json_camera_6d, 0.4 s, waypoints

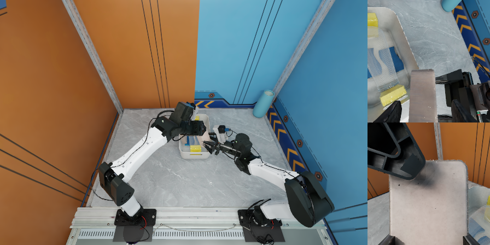R 110 83 779, -88 -31 36, 48 -57 67, 59. L 76 32 740, 61 9 78, 79 -2 -61, 58. Camera 881, -1 -64 -77
{"right": {"position": [0.110, 0.083, 0.779], "rotation": [0.003, -0.763, -0.646, 0.478, -0.567, 0.671], "gripper": 0.059}, "left": {"position": [0.076, 0.032, 0.740], "rotation": [0.038, -0.996, 0.086, 0.788, -0.023, -0.615], "gripper": 0.058}}

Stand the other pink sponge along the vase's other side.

{"right": {"position": [0.110, 0.083, 0.779], "rotation": [0.003, -0.762, -0.647, 0.478, -0.567, 0.670], "gripper": 0.055}, "left": {"position": [0.077, 0.033, 0.746], "rotation": [0.023, -0.996, 0.087, 0.793, -0.035, -0.608], "gripper": 0.018}}
